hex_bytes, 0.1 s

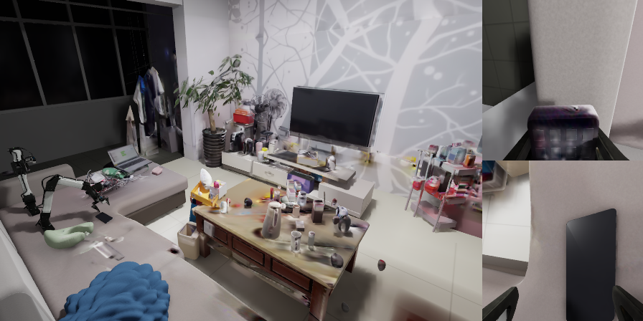R -1232 1274 1957, 50 86 -13, -53 18 -83, 93. L -2190 1079 2359, -15 94 29, 74 30 -60, 53. Camera 1367, 0 39 92, 100 0 0

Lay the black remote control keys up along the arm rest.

8067FB8018008008000008038098007FA7FE7F9E03
